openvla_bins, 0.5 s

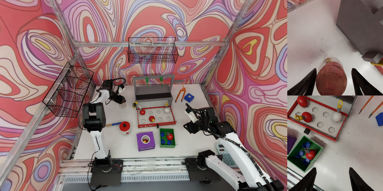R 297 188 774, -28 16 95, 86 -40 32, 64. L -190 33 1003, 39 23 89, 81 37 -45, 71. Camera 891, -1 -64 -77

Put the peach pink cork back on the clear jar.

128 128 128 128 128 128 172 128 128 128 128 128 128 166
